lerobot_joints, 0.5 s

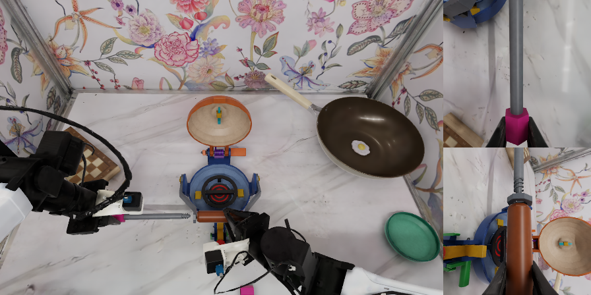R joints 60 72 23 26 17 -65, 221 -18 125, 70 61 -38, 47 0 88, 25. L joints -4 73 58 -67 19 84, 221 234 133, 11 -33 -94, -99 -2 -11, 22. Camera 8 8 696, 58 -1 -81, 0 -100 1
{"right_j1.pos": 59.7, "right_j2.pos": 72.0, "right_j3.pos": 22.5, "right_j4.pos": 26.5, "right_j5.pos": 17.4, "right_j6.pos": -64.8, "right_grip.pos": 27, "left_j1.pos": -4.1, "left_j2.pos": 72.9, "left_j3.pos": 57.8, "left_j4.pos": -67.3, "left_j5.pos": 18.8, "left_j6.pos": 84.3, "left_grip.pos": 24}

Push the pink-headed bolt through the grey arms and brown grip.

{"right_j1.pos": 59.8, "right_j2.pos": 71.5, "right_j3.pos": 22.8, "right_j4.pos": 25.6, "right_j5.pos": 17.6, "right_j6.pos": -64.8, "right_grip.pos": 0, "left_j1.pos": -5.2, "left_j2.pos": 72.2, "left_j3.pos": 57.8, "left_j4.pos": -67.6, "left_j5.pos": 18.7, "left_j6.pos": 83.2, "left_grip.pos": 0}
